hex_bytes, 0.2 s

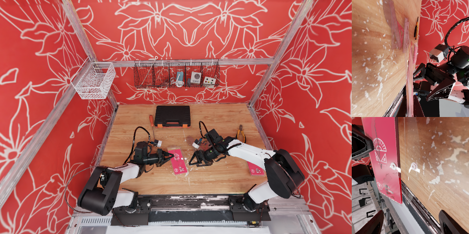R 94 785 310, -73 64 -24, 61 77 19, 78. L -38 784 356, 92 28 25, 27 -96 8, 8. Camera 897, -1 77 64, 100 2 0

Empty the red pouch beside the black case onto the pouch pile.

7406B18B358480A80300A7FB8038047FF7FB807FFF
